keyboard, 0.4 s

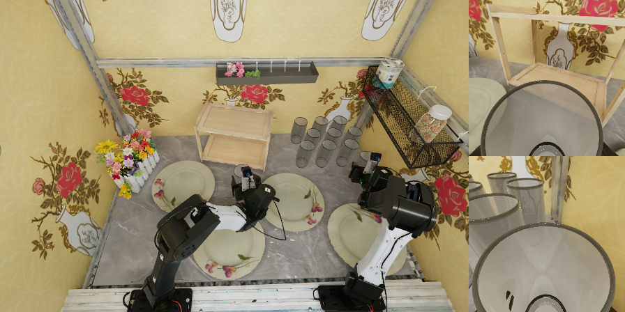R 540 811 613, 22 28 94, 97 0 -22, 66. L 21 759 526, -26 17 95, 96 -4 27, 66. Camera 887, -1 77 64, 100 1 0

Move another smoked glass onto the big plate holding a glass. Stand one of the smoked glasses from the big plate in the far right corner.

R> f12 s1 x41 L> f7 s1 x41
